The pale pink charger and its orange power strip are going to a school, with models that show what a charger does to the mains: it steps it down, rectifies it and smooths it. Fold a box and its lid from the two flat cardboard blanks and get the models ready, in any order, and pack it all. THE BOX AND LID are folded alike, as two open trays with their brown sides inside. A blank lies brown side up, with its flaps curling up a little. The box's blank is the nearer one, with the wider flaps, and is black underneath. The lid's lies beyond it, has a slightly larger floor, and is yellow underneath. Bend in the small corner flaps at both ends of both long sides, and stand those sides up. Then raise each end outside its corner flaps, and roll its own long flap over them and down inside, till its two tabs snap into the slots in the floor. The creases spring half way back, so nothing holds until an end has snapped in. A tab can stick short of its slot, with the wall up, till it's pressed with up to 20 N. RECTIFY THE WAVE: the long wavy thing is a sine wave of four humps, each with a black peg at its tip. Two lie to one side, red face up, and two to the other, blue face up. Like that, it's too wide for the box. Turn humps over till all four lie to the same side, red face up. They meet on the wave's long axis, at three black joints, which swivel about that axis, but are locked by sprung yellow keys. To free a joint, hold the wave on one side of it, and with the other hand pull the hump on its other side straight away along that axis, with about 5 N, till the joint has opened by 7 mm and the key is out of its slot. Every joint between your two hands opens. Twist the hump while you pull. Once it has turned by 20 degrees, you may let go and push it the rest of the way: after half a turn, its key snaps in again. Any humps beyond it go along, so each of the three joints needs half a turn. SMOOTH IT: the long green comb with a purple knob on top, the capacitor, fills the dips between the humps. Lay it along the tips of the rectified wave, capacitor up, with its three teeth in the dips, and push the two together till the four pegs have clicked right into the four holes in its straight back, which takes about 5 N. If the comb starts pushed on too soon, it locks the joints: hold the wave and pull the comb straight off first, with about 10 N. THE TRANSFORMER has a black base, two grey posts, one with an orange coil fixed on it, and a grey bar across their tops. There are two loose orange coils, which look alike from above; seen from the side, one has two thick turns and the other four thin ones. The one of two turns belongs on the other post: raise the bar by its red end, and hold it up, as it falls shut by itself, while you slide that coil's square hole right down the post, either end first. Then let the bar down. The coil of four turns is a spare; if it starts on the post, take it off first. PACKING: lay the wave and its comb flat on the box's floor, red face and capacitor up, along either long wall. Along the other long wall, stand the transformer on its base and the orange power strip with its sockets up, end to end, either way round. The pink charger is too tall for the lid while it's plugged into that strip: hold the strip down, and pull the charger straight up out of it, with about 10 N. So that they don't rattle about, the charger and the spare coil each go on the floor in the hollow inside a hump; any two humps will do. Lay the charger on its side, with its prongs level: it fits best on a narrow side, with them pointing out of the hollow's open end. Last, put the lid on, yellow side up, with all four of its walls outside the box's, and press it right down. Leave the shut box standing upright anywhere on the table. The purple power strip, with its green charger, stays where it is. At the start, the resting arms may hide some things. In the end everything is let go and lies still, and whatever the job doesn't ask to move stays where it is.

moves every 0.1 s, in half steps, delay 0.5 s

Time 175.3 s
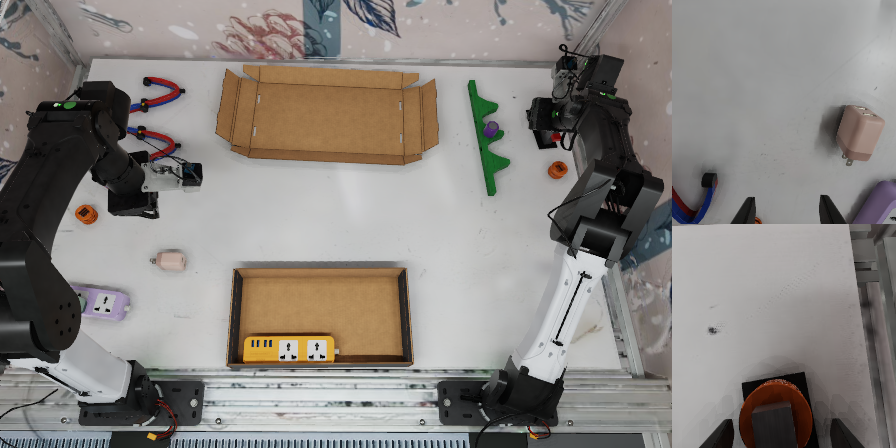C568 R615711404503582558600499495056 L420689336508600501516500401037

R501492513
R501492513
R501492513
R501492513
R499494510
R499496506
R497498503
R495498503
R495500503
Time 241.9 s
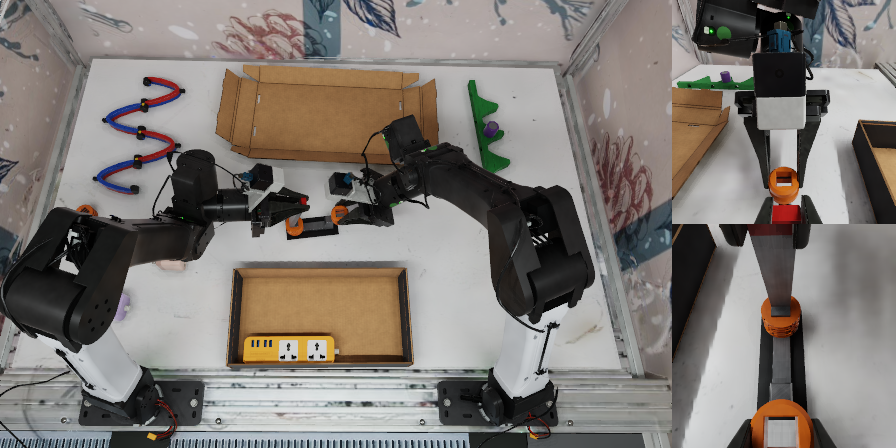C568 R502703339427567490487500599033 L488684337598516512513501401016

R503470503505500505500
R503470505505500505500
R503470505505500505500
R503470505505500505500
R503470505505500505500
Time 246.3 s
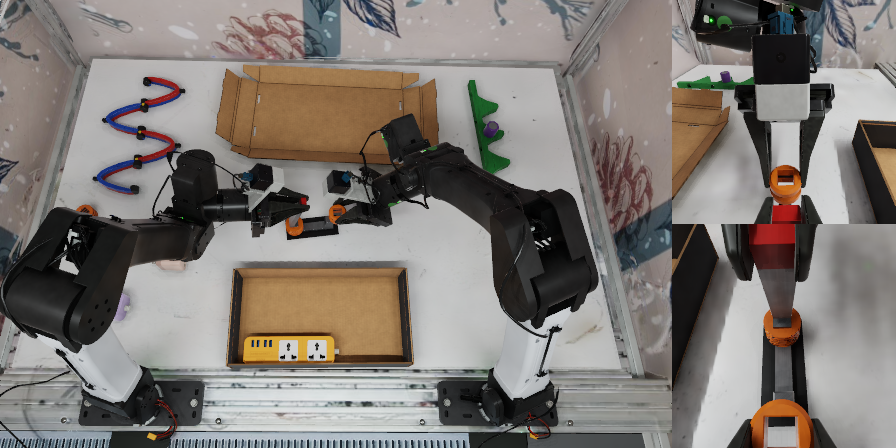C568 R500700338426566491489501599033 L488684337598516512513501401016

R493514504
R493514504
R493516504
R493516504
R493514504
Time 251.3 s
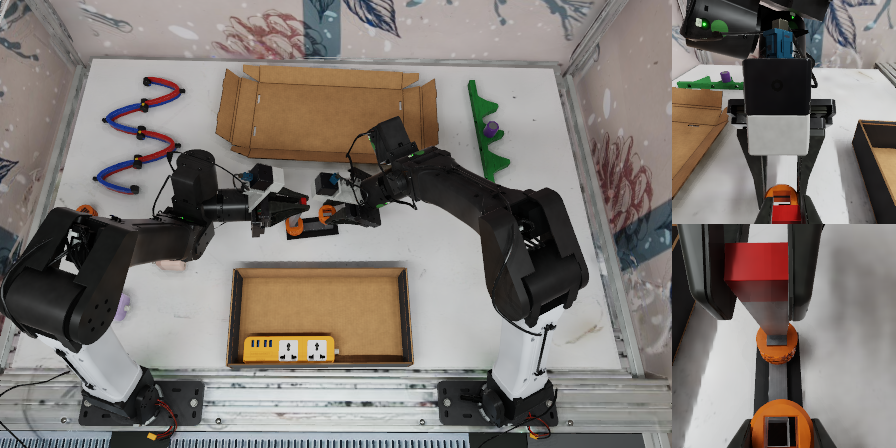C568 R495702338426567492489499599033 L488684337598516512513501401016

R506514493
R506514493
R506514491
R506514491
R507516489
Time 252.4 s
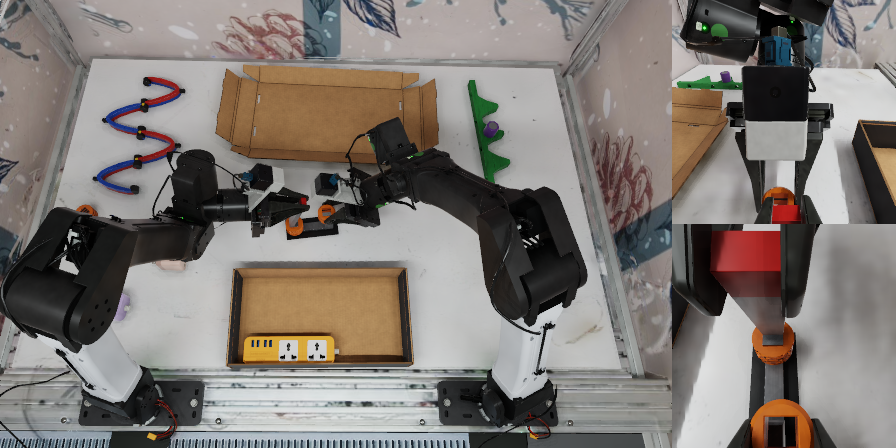C568 R495703339425566493489497599033 L488684337598516512513501401016

R507514489
R509514490495500497500
R508514492495500497500
R508514492495500495500
R508514492495500495500
R508514492495500495500
R511514490495500495500
R511514490495500495500
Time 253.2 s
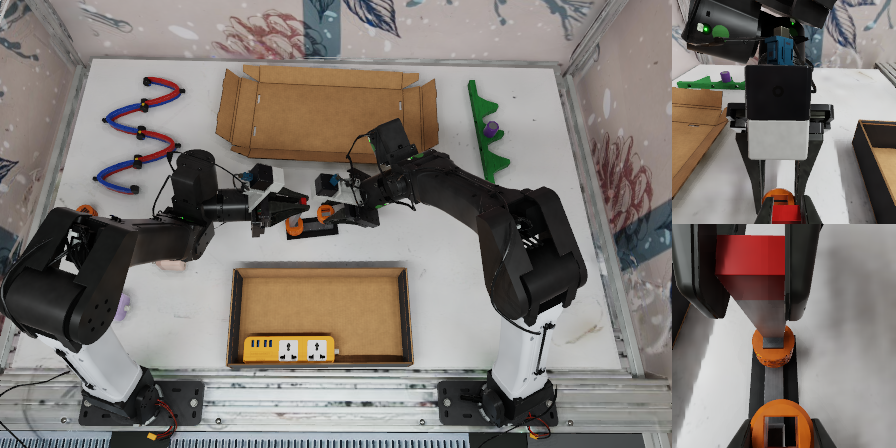C568 R495703339424565493488497599033 L488684337598516512513501401016

R511514488495500495500
R512514486495500495500
R512514485495500495500
R514514485495500495500
R514514485496502493500
R515514483494502492500
R514514485494502490500
R514514485492500490500
R514514485492500490500
R514514485492500490500
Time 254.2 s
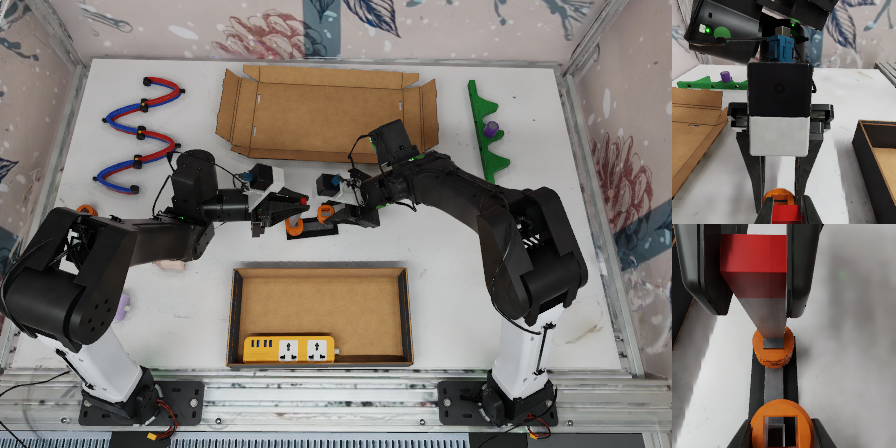C568 R495703339423564493488496599033 L488684337598516512513501401016

R514514485492502490500
R514514485492502490500
R514514485492502490500
R514514485492500490500
R514514485492500490500
R514514485492500490500
R514514485492502490500
R514514485492502490500
R514510485492502490500
R512506485492500490500
R512502486492500490500
R509498490492500492500
R508494494494500492500
R504490499498502493500
R501490502
R497486505
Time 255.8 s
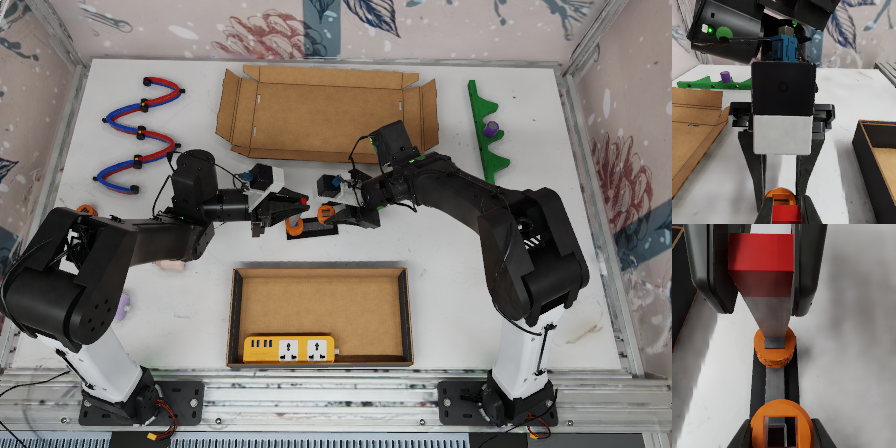C568 R495703338423564493488496599033 L488684337598516512513501401016

R495486505
R495486505
R495486505
R495486505
R495486505
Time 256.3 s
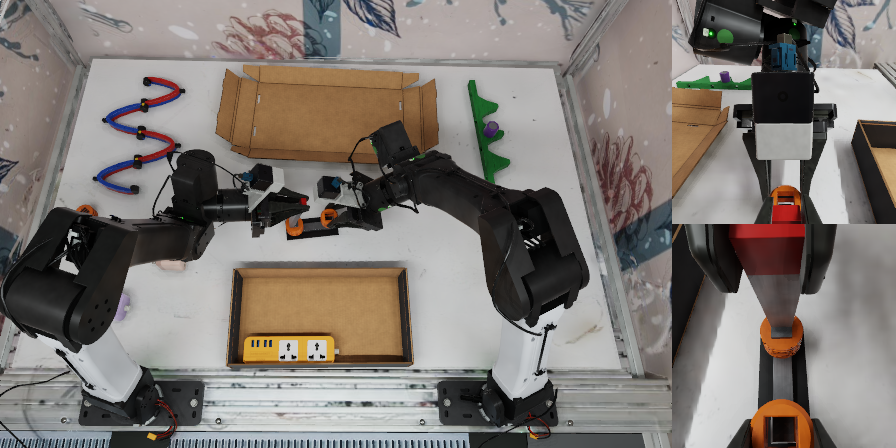C568 R496704337426567492489500599033 L488684337598516512512501401016

R495486505
R497486505
R497486505
R497488505
R495488505
R495488505
R495488505
R497488505
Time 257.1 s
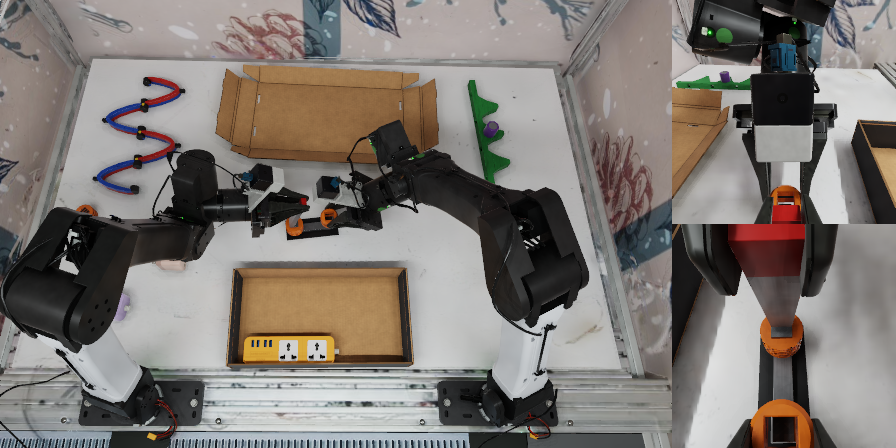C568 R496704337427568492489500599033 L488684337598516512512501401016

R497488505
R497488505
R495488505
R497488505
R497488505
R495490505
R495490505
R495490505
R497490505
R497490505
R495490505
R495490505
R495490505
R497490505
R497490505
R497490505
R495490505
R497490505
R497490505
R495490505
R495490505
R495490505
R497490505
R497490505
R497490505
R497492505
R497492505
R497492503
R497492503
R497492503
R497492503
R497492503
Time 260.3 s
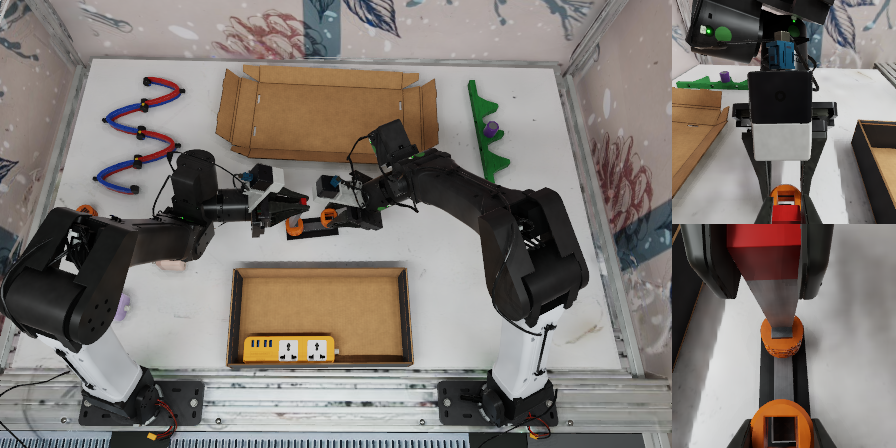C568 R496703337427568491489501599033 L488684337598516512512501401016

R497492503
R497492503
R497492503
R497492503
R497492503
R497494503
R497494503
R497494503
R497494503
R498494501
R497498503
R497502503
R498506501
R500510502
R500512500
R500518498
R501522496
R503526495
R504526493
R505528489494498499500
R505528489495498497500
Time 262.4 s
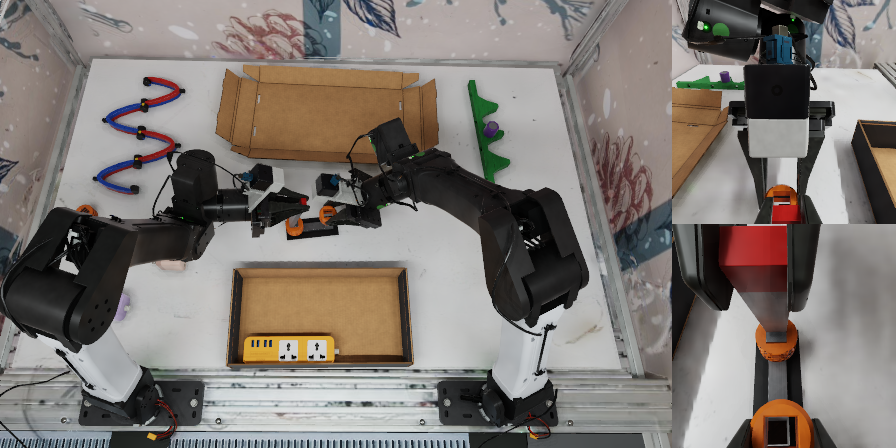C568 R496703338426567493489499599033 L488684337598516512512501401016

R505528489493498496500
R507528489493500496500
R507528489493500496500
R507528489493500496500
R505528489495498497500
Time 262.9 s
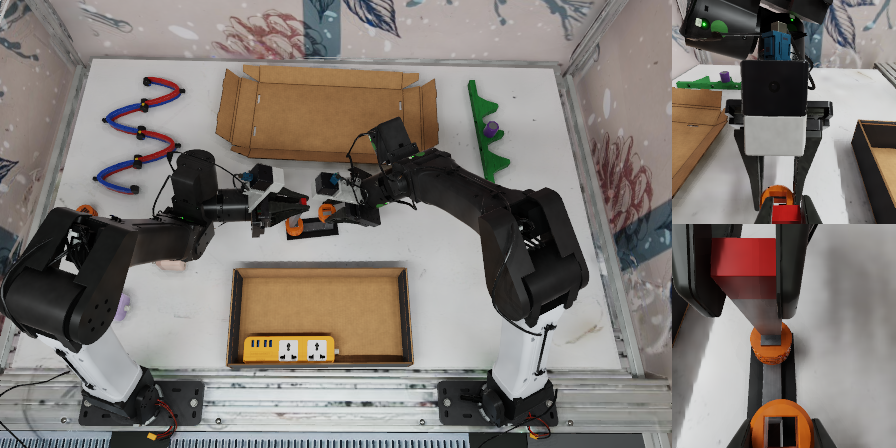C568 R495702339425566494489497599033 L488684337598516512512501401016

R505528489495498497500
R505528489495500497500
R505528489493500496500
R507528489493500496500
R505526489495498497500
R505526489495498497500
R505526489495498497500
R505522489493500496500
R507518487493500496500
R507510487493500496500
R507506487493500496500
R505500489495500497500
R504494493
R503492495
R500490498
R500492500
R500492502
R500492502
R500492502
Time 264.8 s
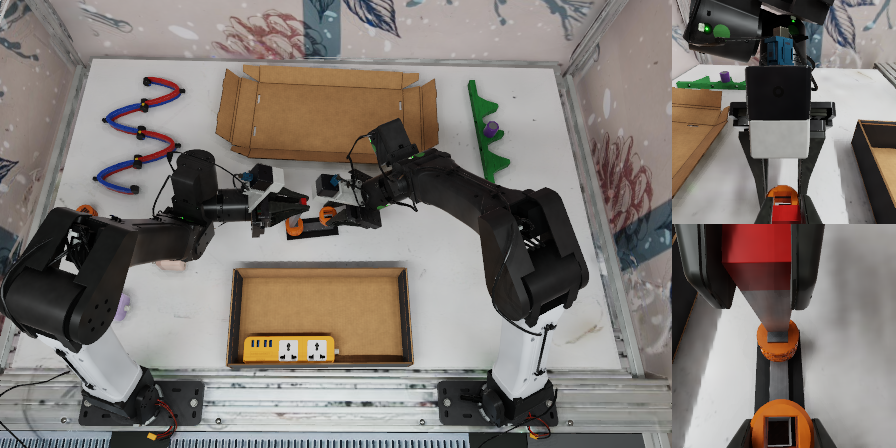C568 R496703338426567492489500599033 L488684337598516512512501401016

R500492502
R500492502
R500492502
R500492502
R500492502
R499492504
R500492502
R500494502
R500496500
R500496502
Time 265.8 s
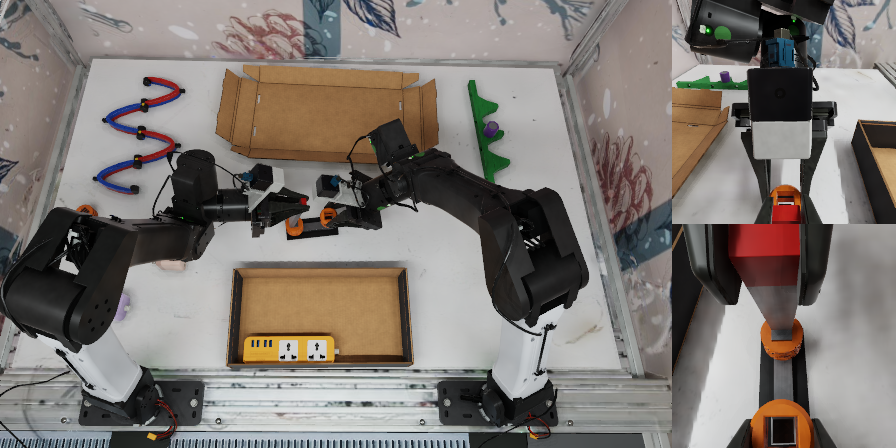C568 R496703337426567491489501599033 L488684337598516512512501401016

R500494502
R500494502
R500496502
R500496502
R500496500
R500496502
R500496502
R500500500
R500504500500500500500
R500508498498500500500
R500512498
R503516497496500499500
R503522497
R503524497495500497500
R503530495493500496500
R503530495493500496500
R503528495493500496500
R503528497495500497500
R503526497495500497500
R503526497495500497500
R503526497495500497500
R503526497495500497500
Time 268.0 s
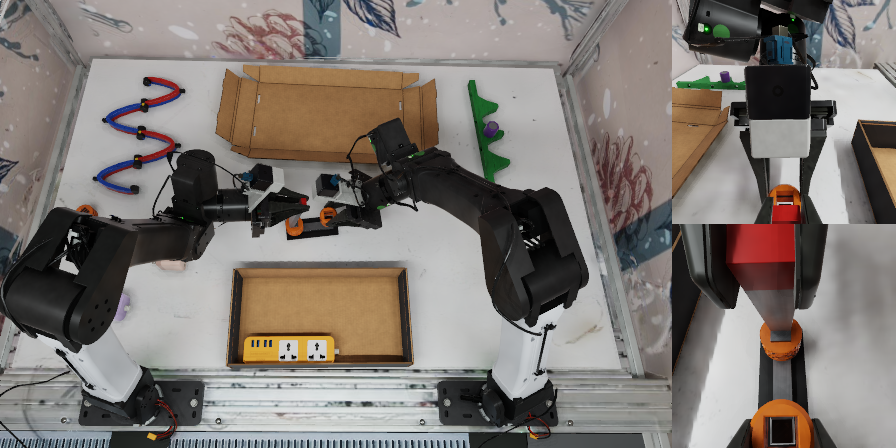C568 R496703337426567491489501599033 L488684337598516512512501401016

R503526497495500497500
R503522497
R501516496
R500508498
R501506496
R501506496
R500504498
R501506496
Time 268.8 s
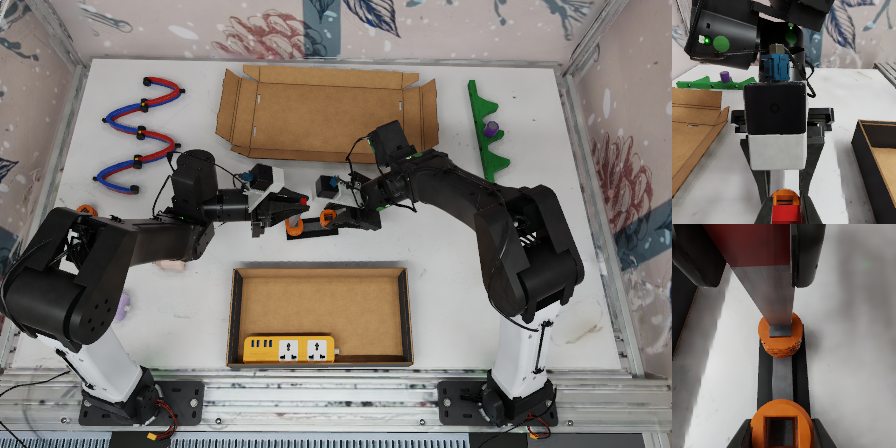C568 R496705338427567490489502599033 L488684337598516512512501401016

R501506496
R501504496
R501504496
R503506497
R501506496
R501504496
R500508500500500500500
R499512504504500501500
R500518502
R500520502505500503500
R500522502505500503500
R500524500505500503500
R500518500
R500512500
R500506500
R500506500
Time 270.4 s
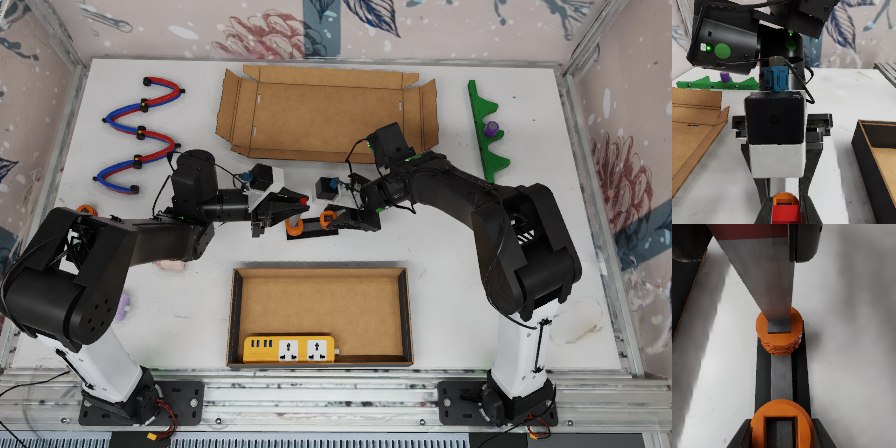C568 R496707338427568491489502599033 L488684337598516512512501401016

R500504500
hold
hold
hold
hold
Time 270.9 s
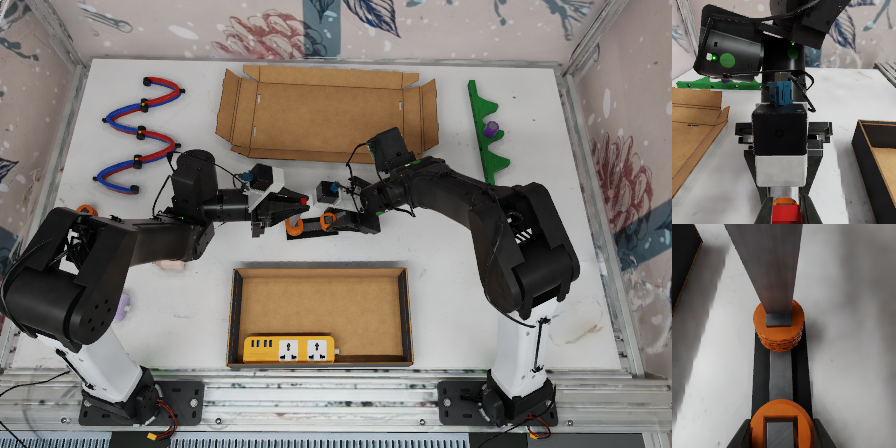C568 R496709338426567492489501599033 L488684337598516512512501401016

hold
hold
hold
hold
R500502500500500498519
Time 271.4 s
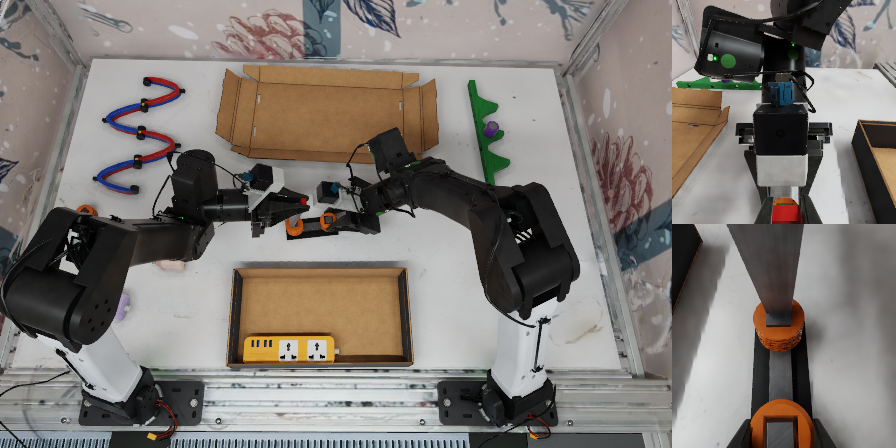C568 R496709338426567492489500599033 L488684337598516512512501401016

R500502500500500498519
R500502500499500498512
R501502496
R501502496
hold
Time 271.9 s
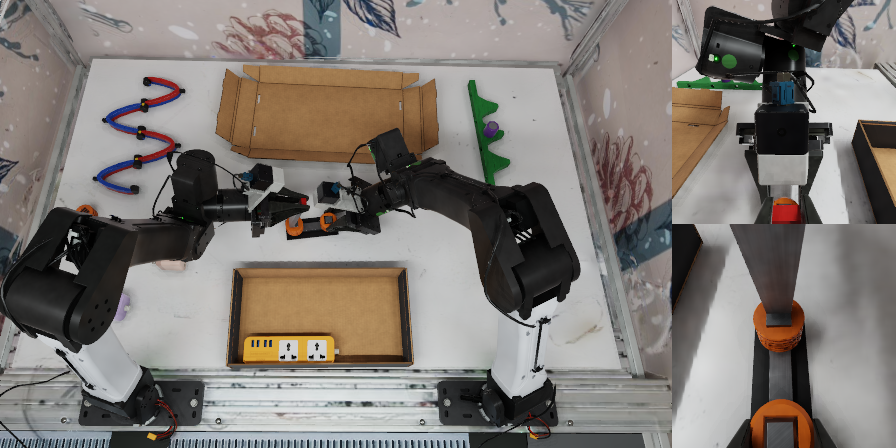C568 R496709338425566492489500599036 L488684337598516512512501401016

R518480494499498498500
R535458492499496498500
R562450493497494495500
R583440499500496494500
R565440504
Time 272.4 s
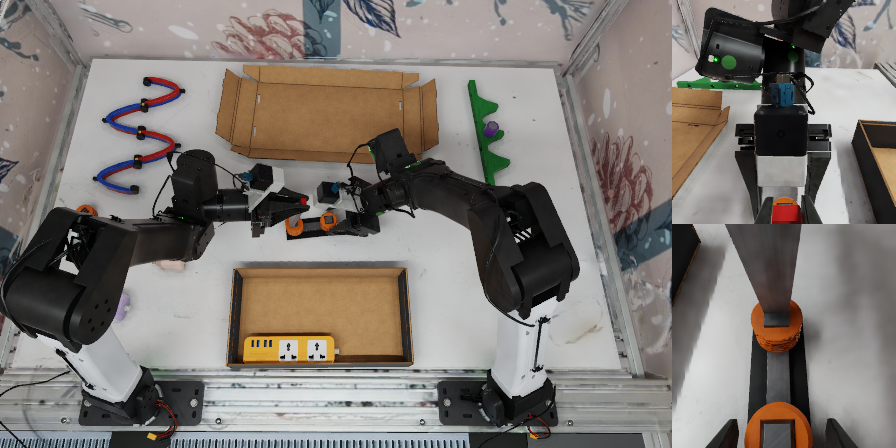C568 R496710338425566492489499599051 L488684337598516512512501401016

R566446500503494497500
R571456498502494492500
R583462499501494490500
R597464500499496487500
R601466501499496487500
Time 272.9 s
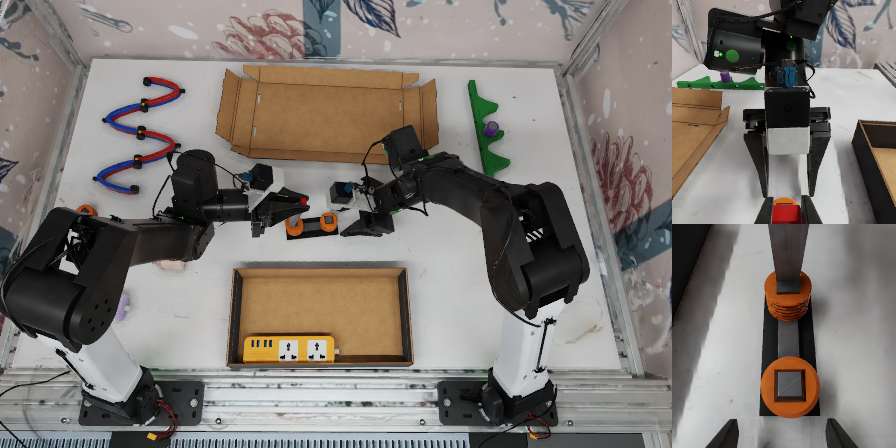C568 R504708338428569490488501599051 L488684337598516512512501401016

R594470495497494487500
R595472493497494487500 L504504499497500512500
R594472495497494487500 L510508501496500524500
R590476494495496488500 L512512501494500531500
R591476499497498489500 L513514499493500535500
